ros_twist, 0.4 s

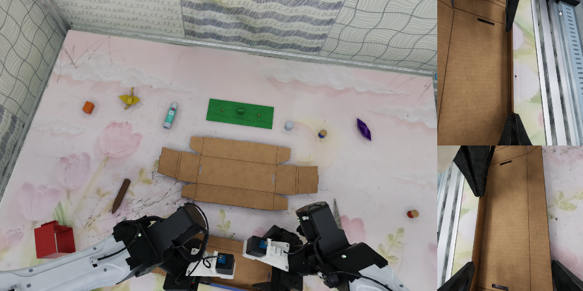R 160 -87 43, -17 65 -74, 97 -2 -24, 87. L 111 28 39, -30 -59 -75, -94 4 34, 2. Camera 150 12 767, 35 4 -94, 15 -99 1

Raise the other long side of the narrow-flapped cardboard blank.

right_twist: {linear: {x: -0.017, y: 0.000, z: 0.000}, angular: {x: 0.00, y: 0.00, z: 0.00}}
right_gripper: {position: 0.087}
left_twist: {linear: {x: 0.018, y: 0.000, z: 0.000}, angular: {x: 0.00, y: 0.01, z: 0.01}}
left_gripper: {position: 0.000}
